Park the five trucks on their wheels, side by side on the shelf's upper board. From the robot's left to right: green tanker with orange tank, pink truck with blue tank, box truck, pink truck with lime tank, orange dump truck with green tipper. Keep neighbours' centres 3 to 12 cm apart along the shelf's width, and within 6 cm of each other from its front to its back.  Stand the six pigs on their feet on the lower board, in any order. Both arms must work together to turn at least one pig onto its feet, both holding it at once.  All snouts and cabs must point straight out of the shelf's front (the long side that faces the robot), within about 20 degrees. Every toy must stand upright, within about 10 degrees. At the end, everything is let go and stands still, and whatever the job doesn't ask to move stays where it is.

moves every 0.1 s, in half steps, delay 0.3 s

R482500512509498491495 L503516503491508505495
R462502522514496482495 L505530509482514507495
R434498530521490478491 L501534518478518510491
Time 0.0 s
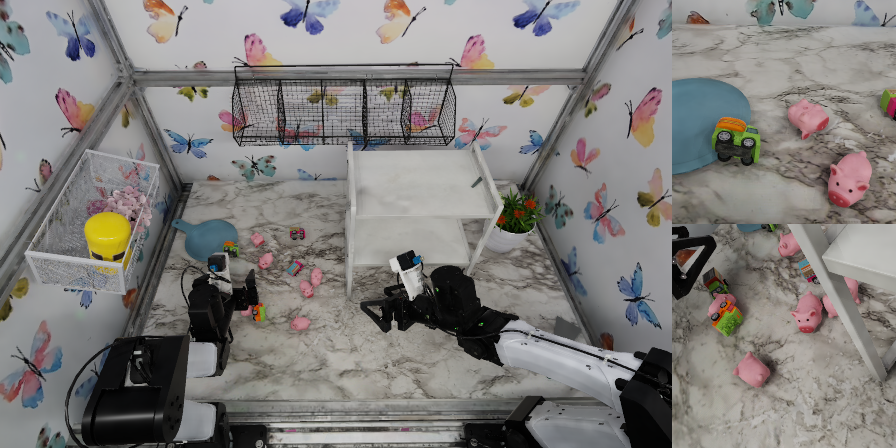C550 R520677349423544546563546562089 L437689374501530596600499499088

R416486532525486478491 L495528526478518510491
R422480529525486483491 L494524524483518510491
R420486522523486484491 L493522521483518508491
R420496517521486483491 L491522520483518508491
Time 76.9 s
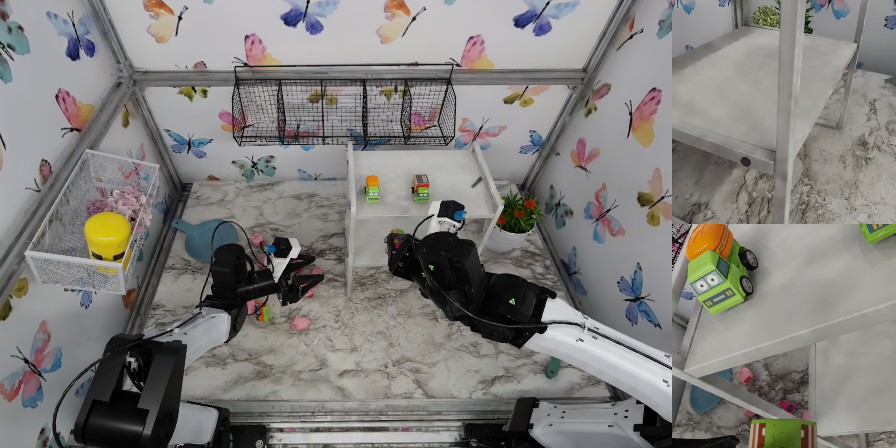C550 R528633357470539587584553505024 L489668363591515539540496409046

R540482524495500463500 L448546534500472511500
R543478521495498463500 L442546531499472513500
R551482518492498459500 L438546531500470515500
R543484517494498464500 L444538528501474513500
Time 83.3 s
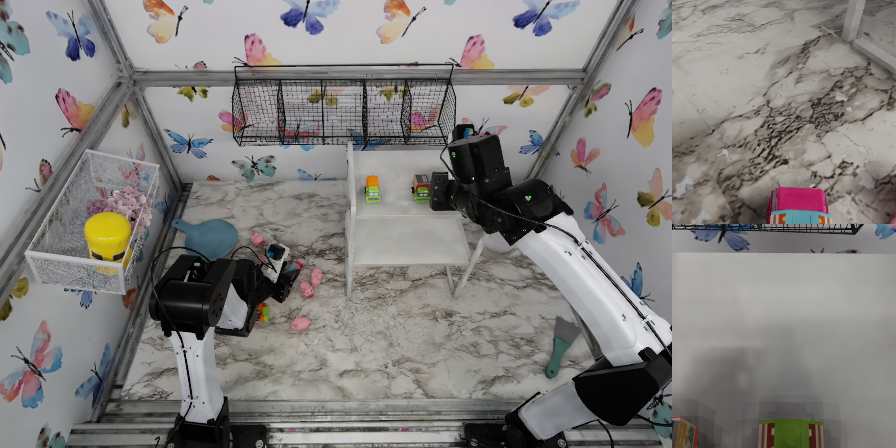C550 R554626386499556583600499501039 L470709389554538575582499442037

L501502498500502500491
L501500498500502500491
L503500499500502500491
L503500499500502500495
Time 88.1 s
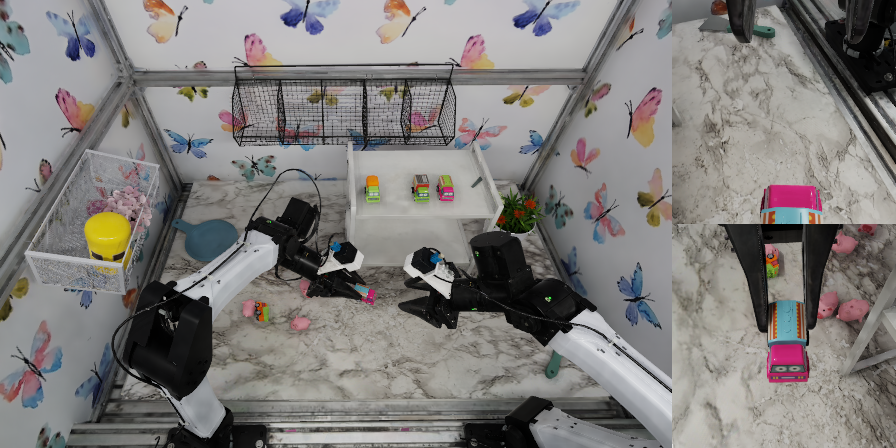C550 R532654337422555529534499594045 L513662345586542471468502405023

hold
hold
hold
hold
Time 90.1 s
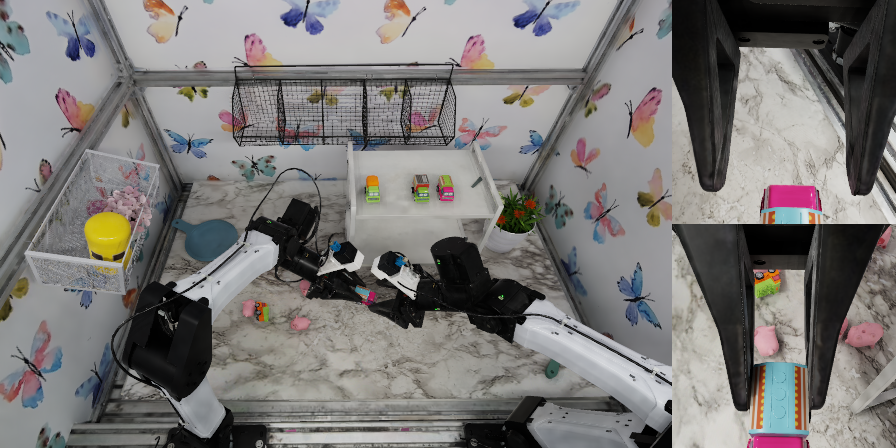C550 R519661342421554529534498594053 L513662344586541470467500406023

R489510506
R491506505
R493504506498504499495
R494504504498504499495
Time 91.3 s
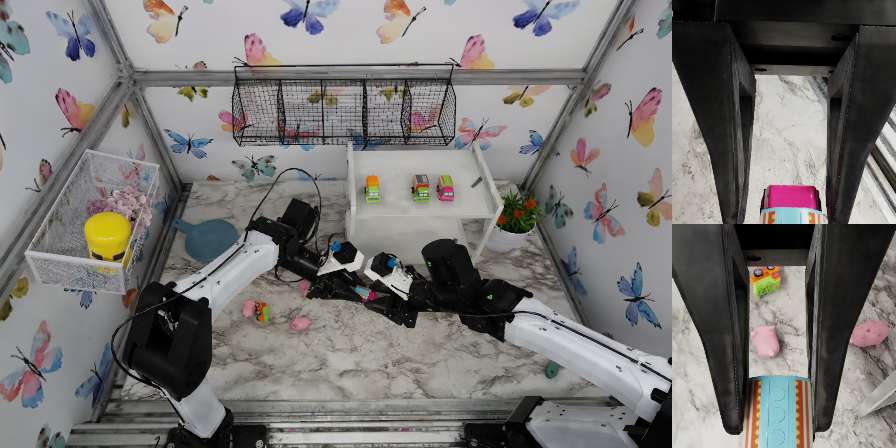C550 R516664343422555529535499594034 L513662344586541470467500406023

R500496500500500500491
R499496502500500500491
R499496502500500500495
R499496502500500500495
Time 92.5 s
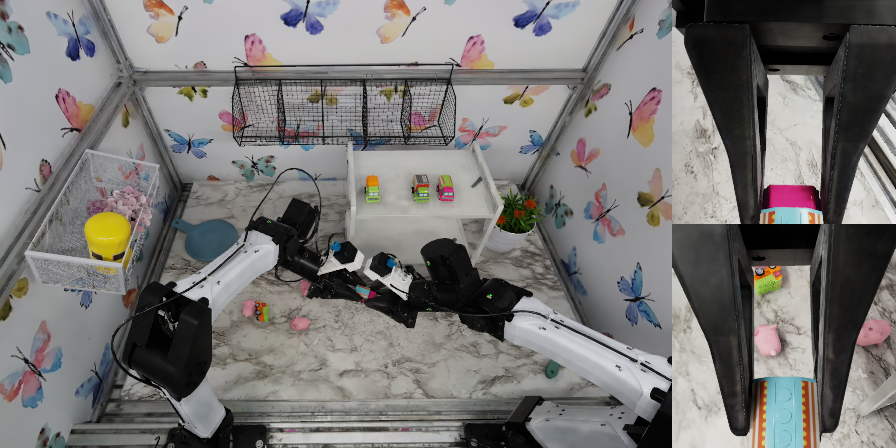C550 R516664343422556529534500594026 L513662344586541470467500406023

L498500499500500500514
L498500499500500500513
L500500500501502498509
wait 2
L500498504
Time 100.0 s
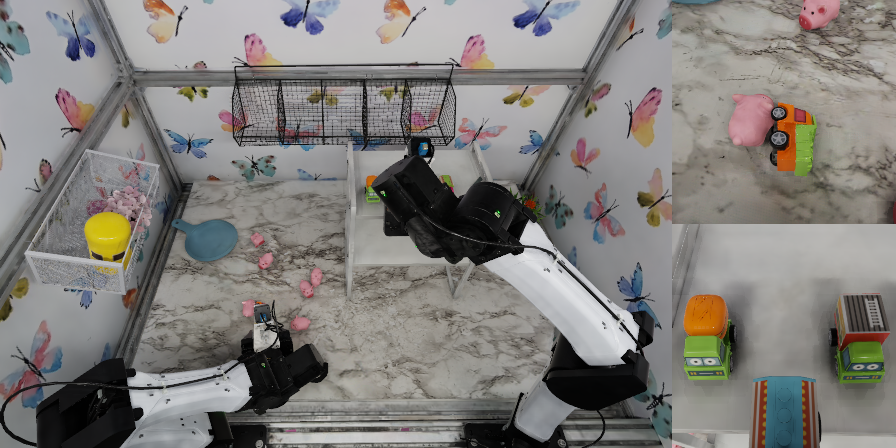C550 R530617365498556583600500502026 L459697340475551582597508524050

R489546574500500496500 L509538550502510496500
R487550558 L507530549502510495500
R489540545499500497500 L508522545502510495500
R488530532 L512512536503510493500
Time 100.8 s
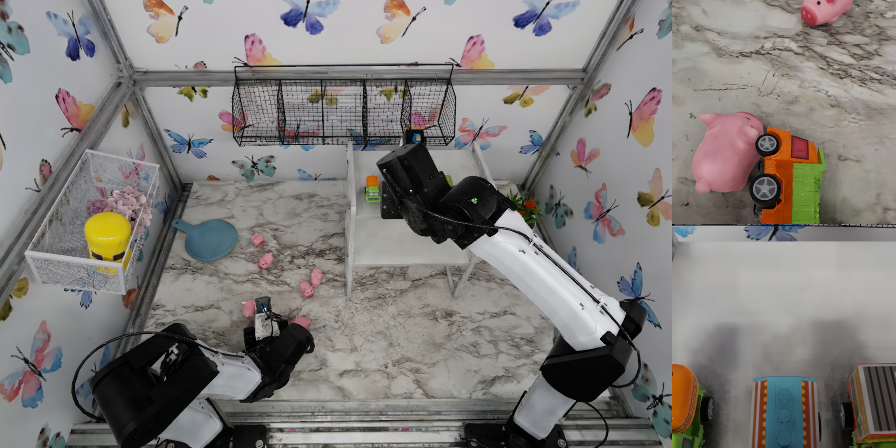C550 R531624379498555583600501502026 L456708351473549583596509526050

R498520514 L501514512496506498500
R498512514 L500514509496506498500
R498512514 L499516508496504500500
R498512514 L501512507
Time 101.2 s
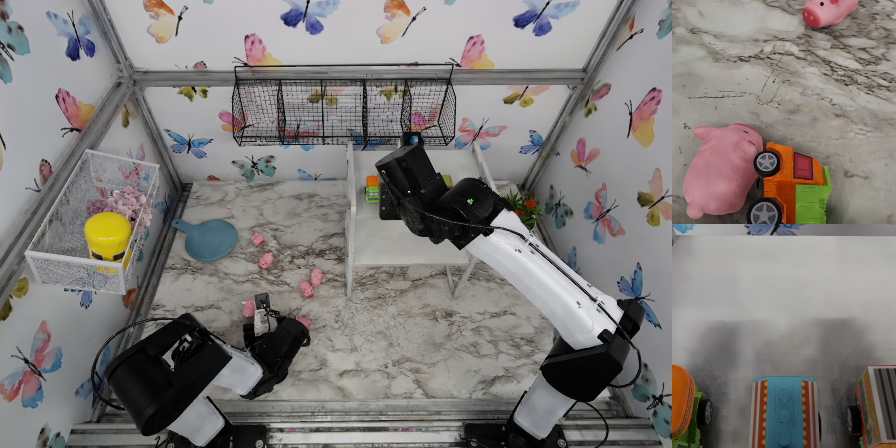C550 R530626380498556583600500502026 L454710354473550582596510526050

R498512514 L505510504497506497500
R496512514 L507504503498506495500
R496510509 L507504503498506495500
R496504505 L507504503497506497500
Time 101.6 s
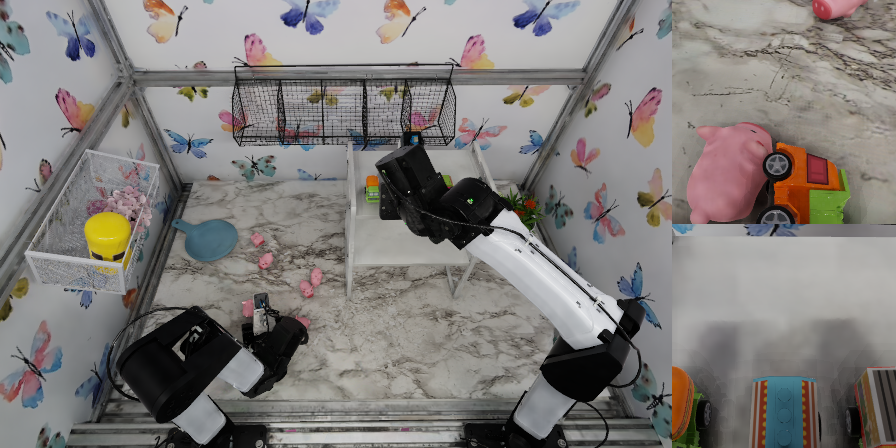C550 R531626380499556583600500502026 L453712354471550581596512527050

L508504501497506497500
R500494500 L508504501
R500494500 L506502501
R500494500
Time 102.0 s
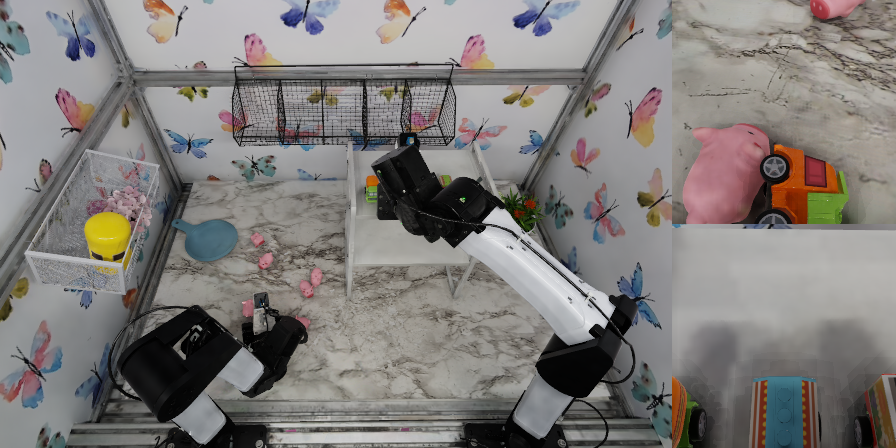C550 R530628382500557582600499501026 L453712355472551581596511526050

R500494500
R500494500
R500496500
hold
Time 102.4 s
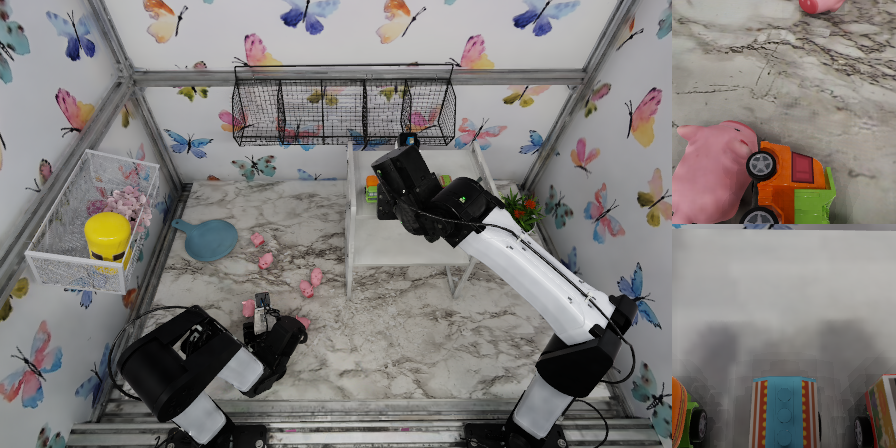C550 R530628382500557582600499501026 L454712355474552581597511524050

hold
R501500498500500500516 L497498501502500501495
R501500498500500500516 L497498501502500501495
R501500498500500500510 L498498499502500501491
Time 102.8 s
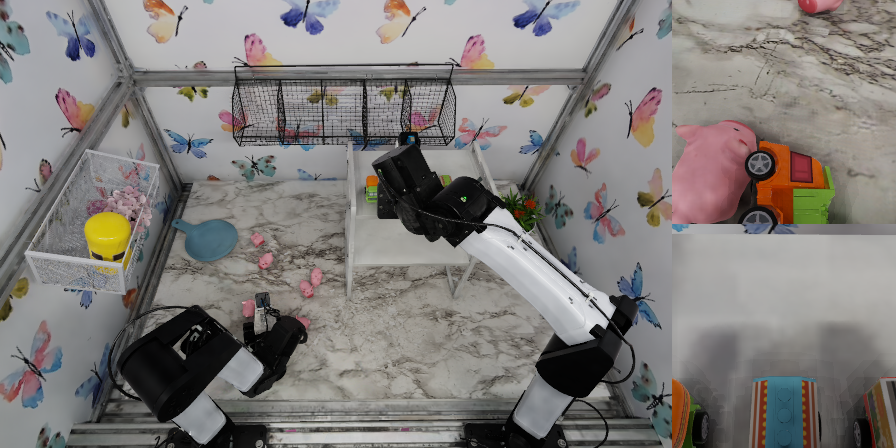C550 R530627382500557583600499501026 L454712355474552581597511524050

L500498500500500500491
L500500500500498500491
L500500500500500500491
L500500500500500500491
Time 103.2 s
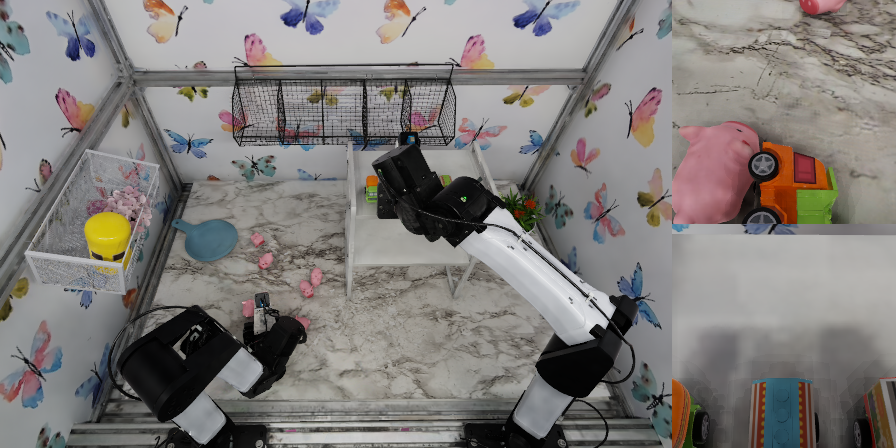C550 R530627382499556583600499501041 L454712355474552582597511524041

L500500500500500500491
L500500500500500500491
L500500500500500500491
L500500500500500500491
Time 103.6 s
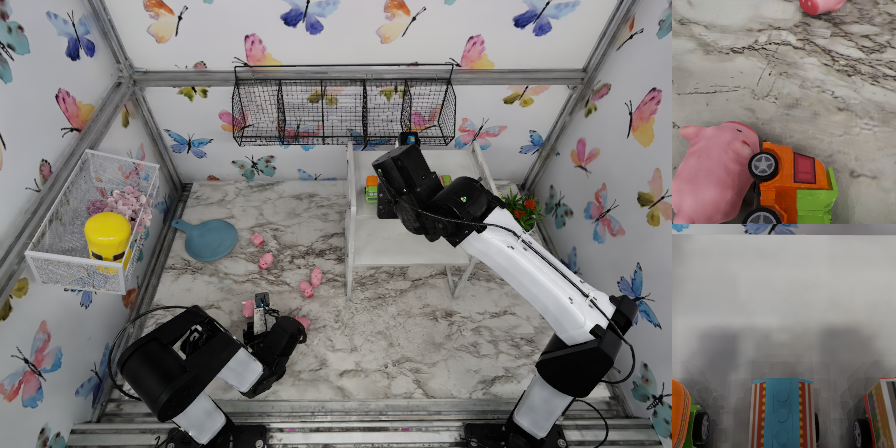C550 R530627382499556583600499501041 L454712355474552582597511524028

L500500500500500500495
L500500500500498500495
R508498492495502496500 L493504486487502510495
R515496485491502491500 L487508470473506516506
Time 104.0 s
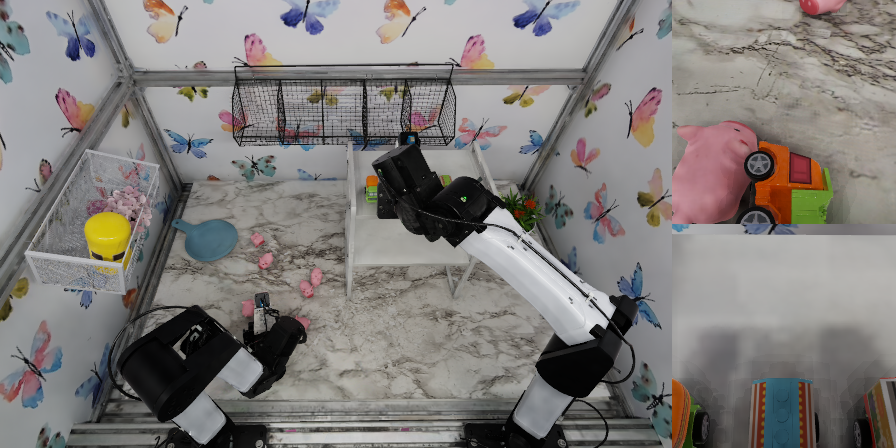C550 R530627382499556583600499501041 L454712355474552582597511524024

R510472483494502495500 L497496468466514518500
R499454487500500500500 L509486469463520514500
R488462477500494500500 L519482467460528511500
R481480465499486497500 L521486459455532513500
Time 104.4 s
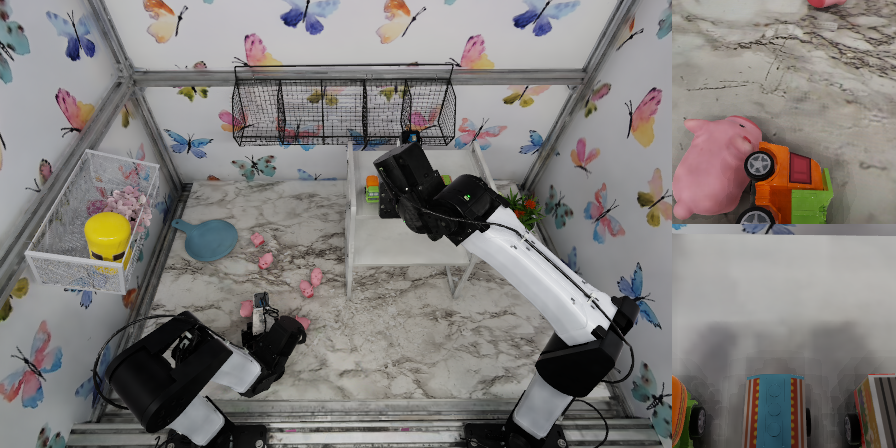C550 R531625381500557582600499501041 L453711353473554580596514522024

R475500452498474495500 L518494445449536512500
R478504442499466493500 L518496436446538513500
R486512433501458494500 L518492429448540510500
R487508431505452498500 L518486425449542506500
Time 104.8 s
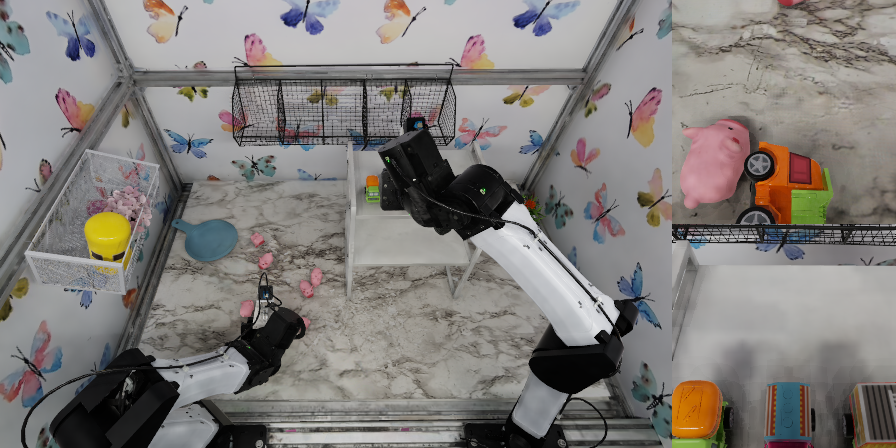C550 R529618378496555583600501504041 L456705351481564575598518510024

R485524436508448497500 L523484429453544503500
R477532444511446496500 L529482434455546498500
R460540456512444497500 L536490444455546498500
R449542466515442496500 L540494450456544496500
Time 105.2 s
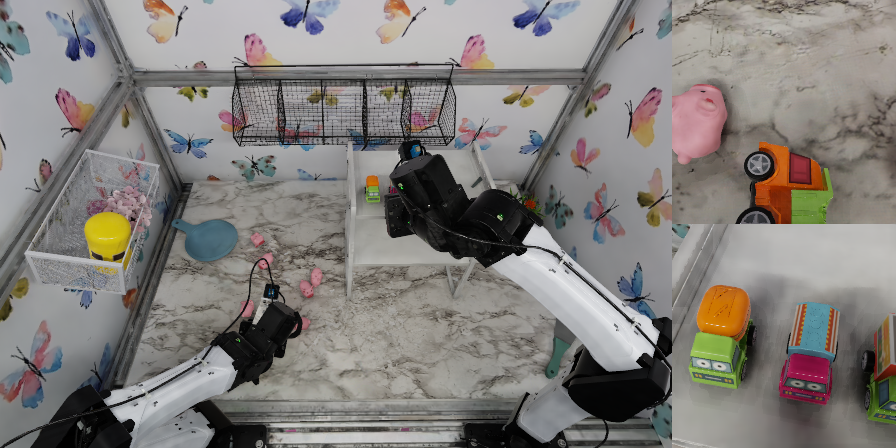C550 R529623368484558580597496522041 L459701343492577563597520489024

R439538479517442497500 L546500457455544493500
R436534487521442498500 L548502462457544489500
R436530491522444499500 L550502465456544485500
R441528491524446500500 L555498465458546481500
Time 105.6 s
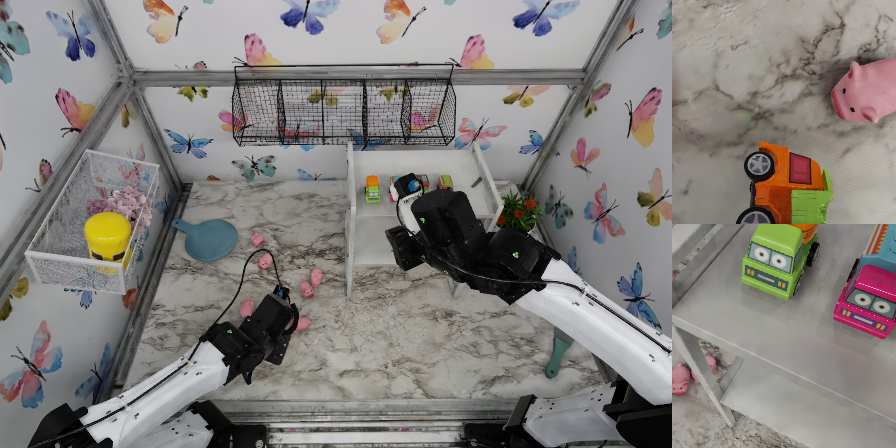C550 R528633360468557575589491545041 L463698337504588547593514466024

R446522489528446501500 L558490469460546478500
R449520486530446502500 L560486468461544474500
R454518482533448504500 L561480470461542470500
R457514479535448505500 L561476470463542466500
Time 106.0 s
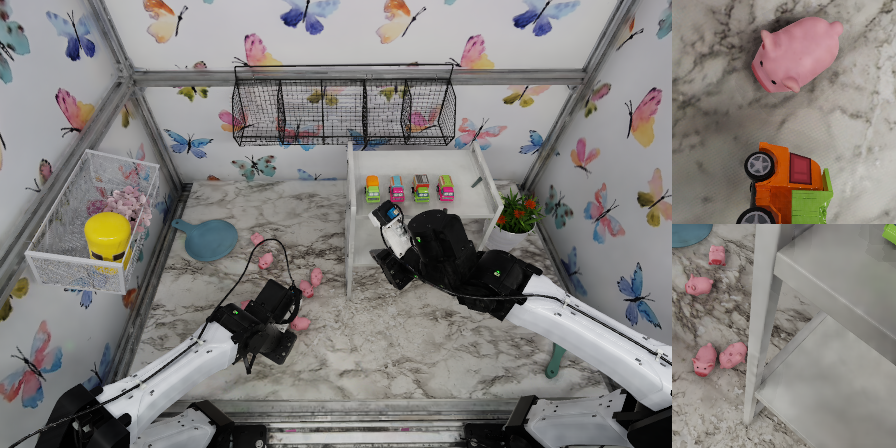C550 R521644358452555568574483565041 L469699333515595527586501448024

R461514474536448503500 L562470475465540460500
R467510472538450504500 L562464475467540457500
R471510467540450504500 L562458479468536453500
R474510464540450504500 L562454484469534451500
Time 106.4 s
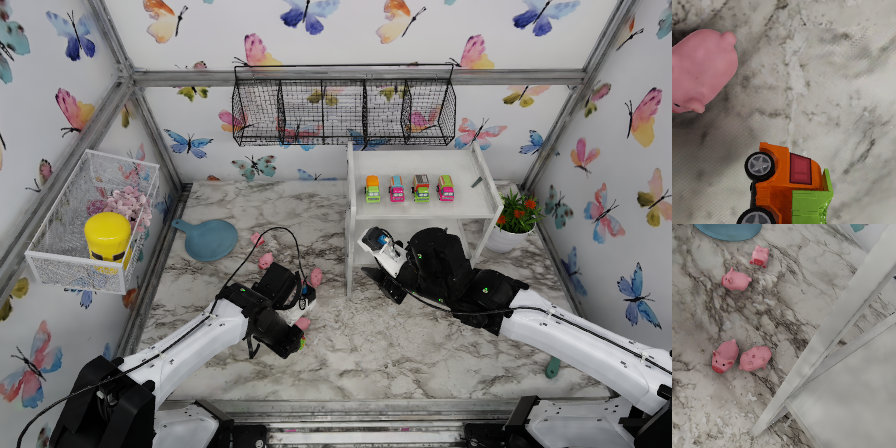C550 R516653356439550561557474578041 L476697332529595507575482436024

R480514461539452506500 L559450491473530448500
R486516459537456505500 L556448497473528447500
R492520455537458505500 L553444504476524446500
R494518454537458505500 L551442509479520445500
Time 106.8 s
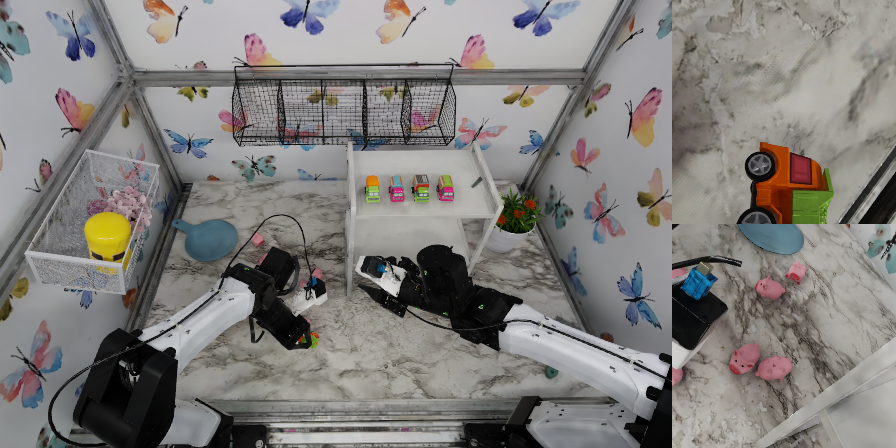C550 R514661351426543552536460584041 L484693332548587487557458429024

R496514455537460505500 L546440514482516446500
R497508457534464507500 L540442513484512447500
R496502461532468508500 L535446511486510452500
R498498466527474508500 L529452509487506459500
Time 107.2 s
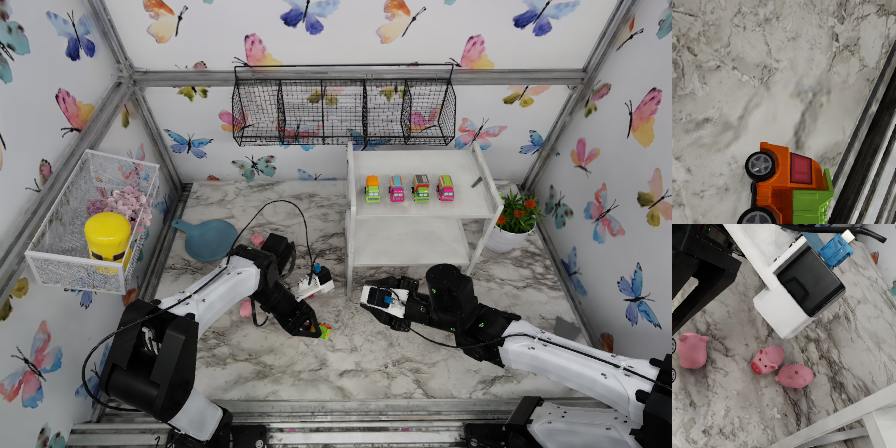C550 R515668346419538544522450584041 L489689336561576477543444429024

R498496471522478505500 L525458507489504465500
R498494475517482505500 L522462505490502469500
R499494478515484505500 L519466506489502471500
R501500478512486503500 L516466507490502474500
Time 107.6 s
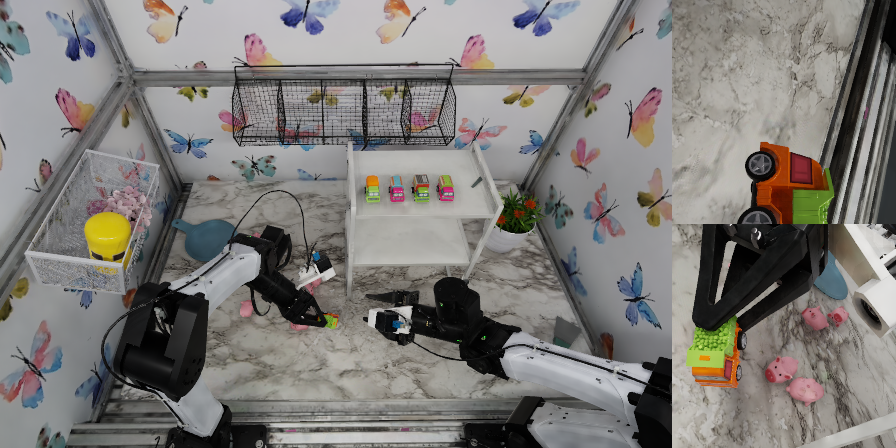C550 R516672340413532537512440579041 L493684340573563472529435430024

R503504479510486502500 L516468509489502475500
R503506479510486502500 L516468507491500476500
R501502483507488503500 L514472504490500478500
R499498487505490504500 L512474499490500483500
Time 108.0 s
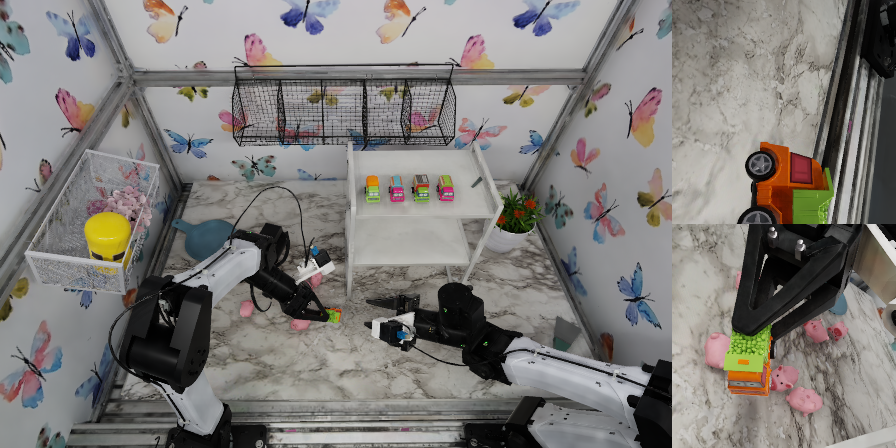C550 R516673339411530535508435576041 L494682341577557471524433430024

R498494490505492504500 L510478498491500485500
R500496491503494503500 L510478498490500487500
R500498491501494503500 L510480498490500487500
R500500491 L510480498490500487500
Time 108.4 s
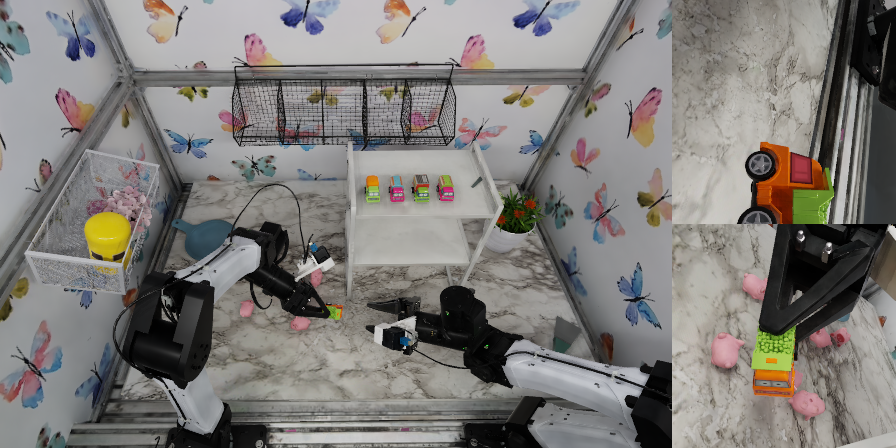C550 R516674337410529534506433574041 L495681342579554471521431430024

R499498493 L508484497491500490500
R498498495 L506488496494500493500
L503492497
L503496499
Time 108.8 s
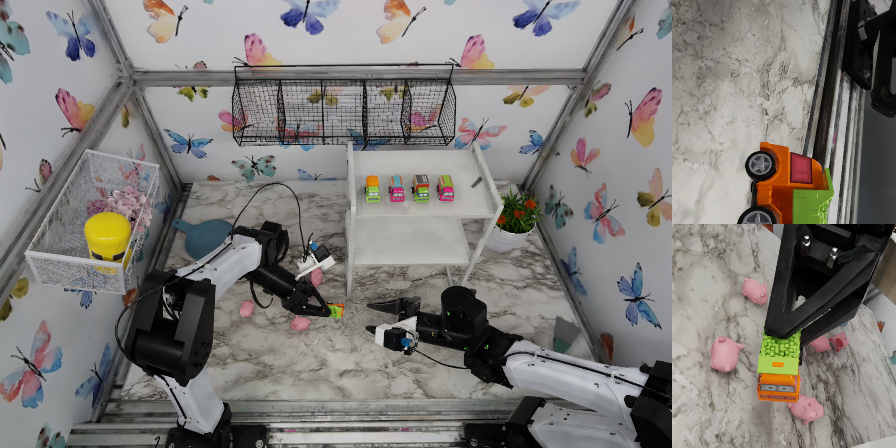C550 R516673337410528532506433574041 L495680342581551469519429432024

L500498500
hold
hold
hold
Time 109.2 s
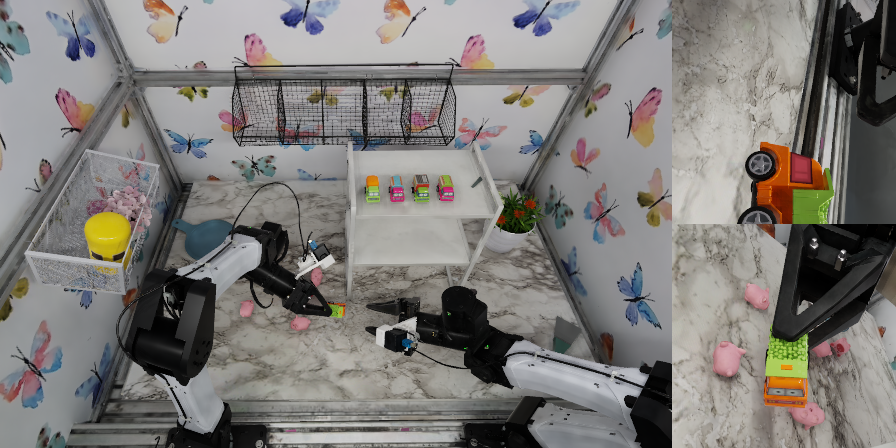C550 R516673336409527531505433574041 L496678342582548469517427433024

hold
R485496513499506502511
R469492526498510505511
R450502533495510506506
R439502534493508506500
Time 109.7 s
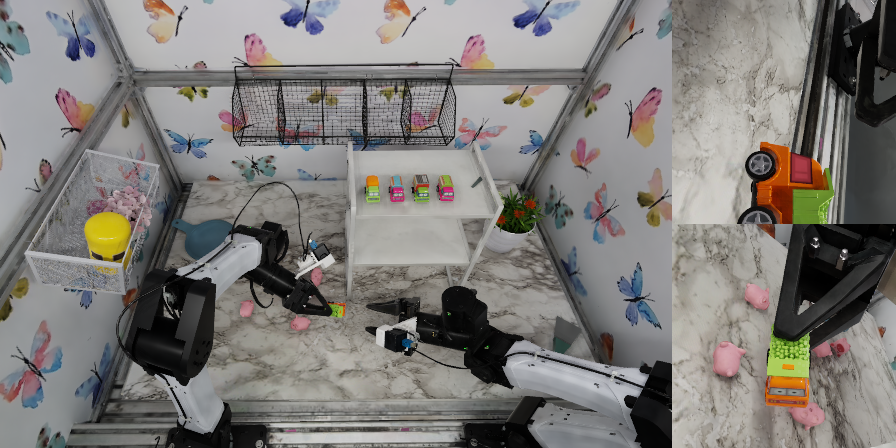C550 R516673336409527531505433574043 L496678342582548468517427433024

R450490528497508507500
R456484526499508506500
R459486523501506507500
R459494523498504504500
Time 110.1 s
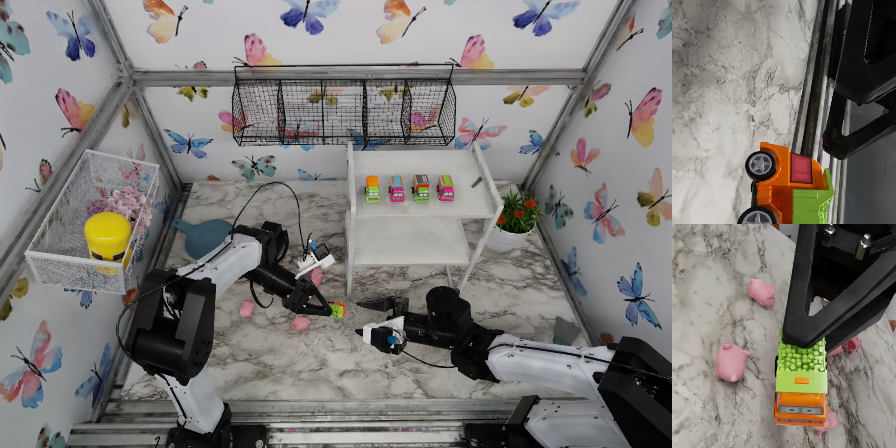C550 R510677339410529532506435576051 L496678342582548468517427433024

R470496519
R473492516
R474492515
R470496513
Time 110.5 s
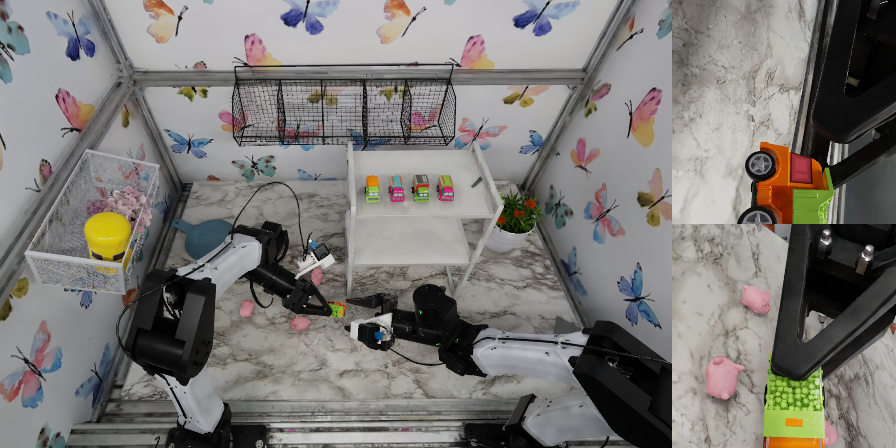C550 R505678341410529532507436576051 L496678342582548468517427433024

R472496514
R472496514
R472494514499502502500
R477494512
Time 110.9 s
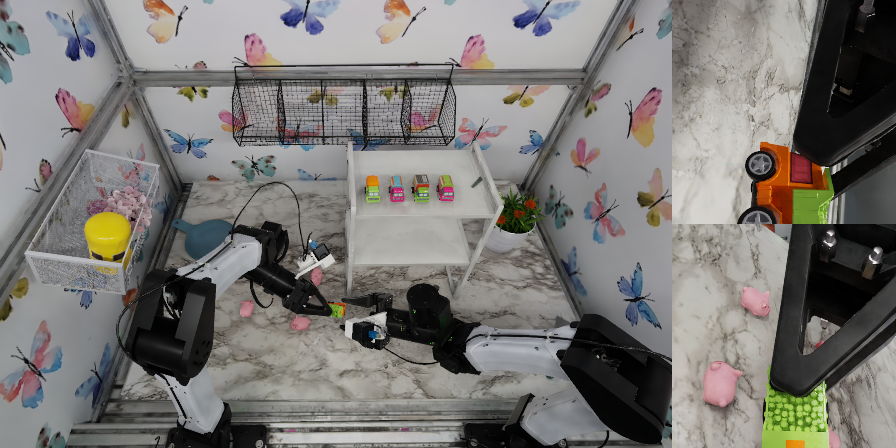C550 R503679341410529532507436576051 L496678342582548468517427433024

R482492512
R485494509
R488498508497502501495
R488498508497502501495
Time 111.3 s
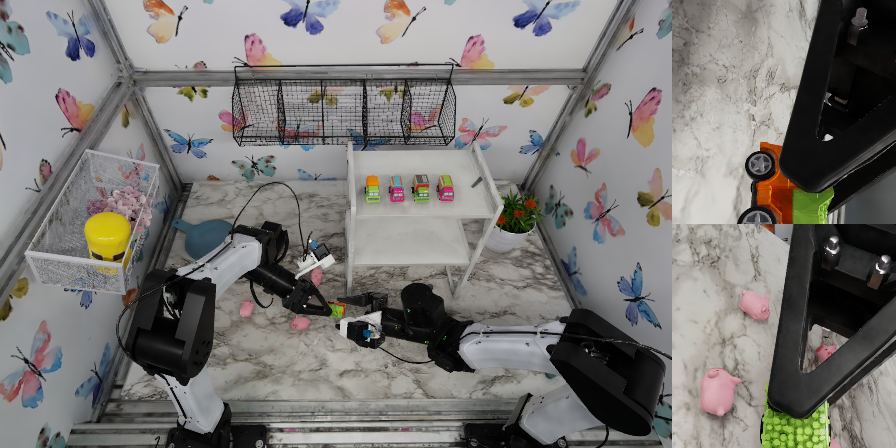C550 R501679342410529532507436576051 L496678342582548468517428433024

R488498508497502501491
R489496506497502501491
R494498504497502501491
R497500501497502501491
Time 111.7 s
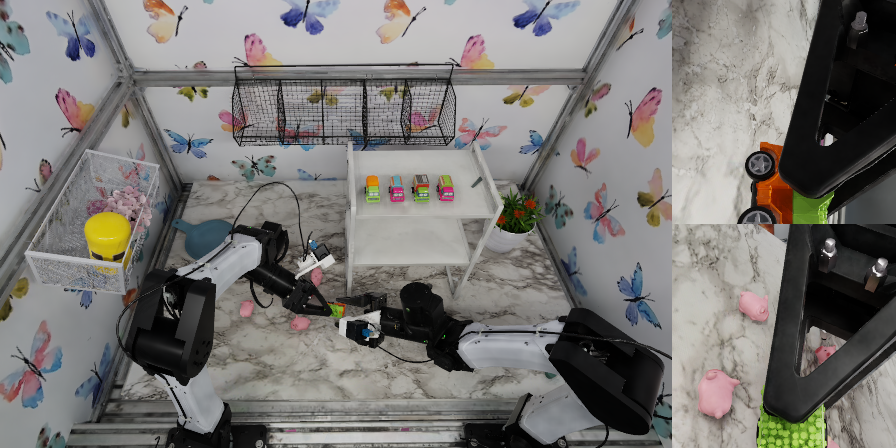C550 R500679342410529532507436576045 L496678342582548468517428433024

R499504502498502499491
R500502500500500500491
R500500500500500500491
R500498500500500500491
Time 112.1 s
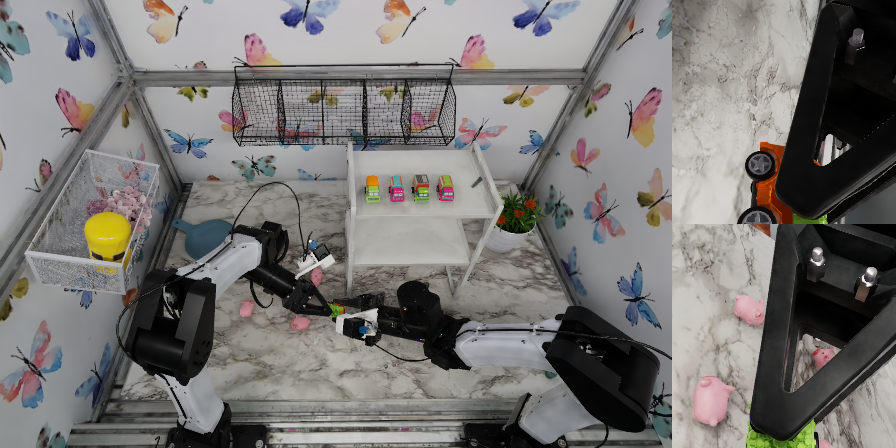C550 R499679343410528533508437577032 L496678342582548468517428433024

R500498500500500500491
R500498500502500501495
R500498500500500500495
R500500500500500500495
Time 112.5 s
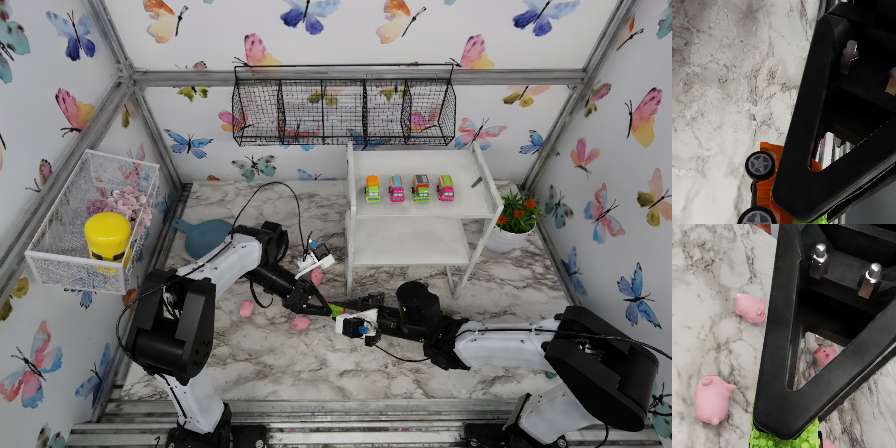C550 R499679343410529533508437577025 L496678342582548469517428433024

R500500500500500500506
hold
hold
L500500500500498500516
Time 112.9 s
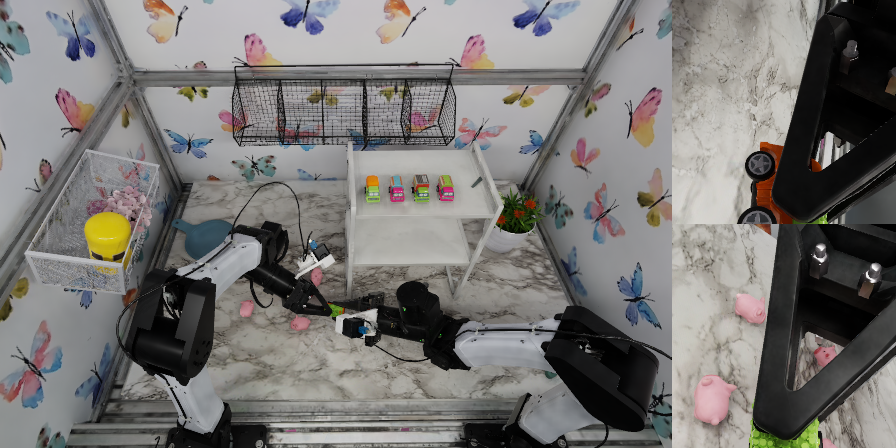C550 R499679343410529533508437577025 L496678342582548469517428433024

L500500500500500500516
L500500500500500500511
hold
hold
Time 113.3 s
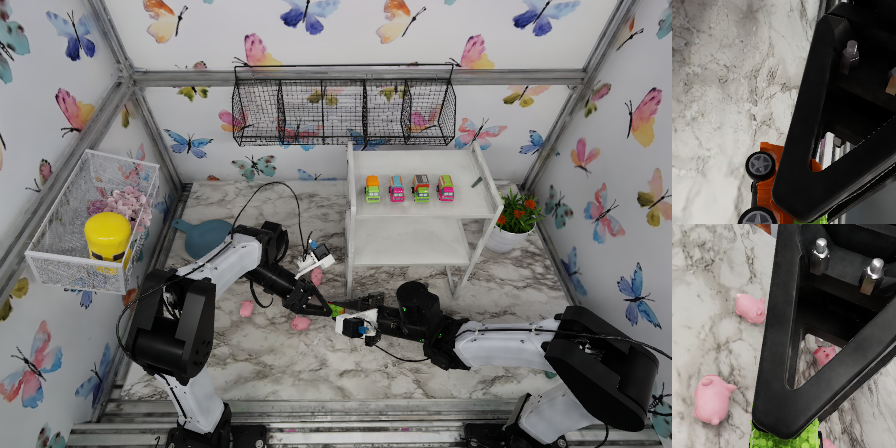C550 R499679343410529533508437577025 L496678342582548469517428433034

hold
L484494497497502501500
L469488495497502503500
R519510502490508493500 L455488504501500507500
R537522505478516486500 L450492509504500511500
R554504515469526486500 L444502508512496516500
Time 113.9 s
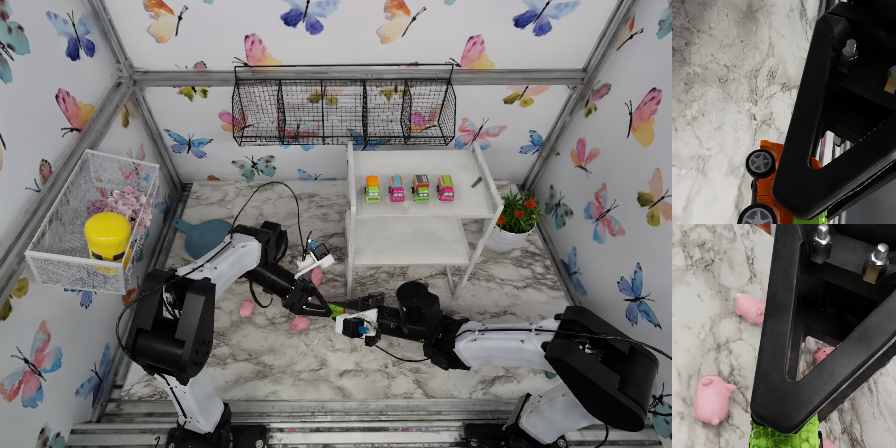C550 R499679343410529533508437577025 L494678343582548469517428433039

R566482525467534490500 L438508507519492522500
R570458534468540492500 L436514496522486525511
R572450534468544494500 L438514488525482527511
R557470523472534494500 L456514487521486522506
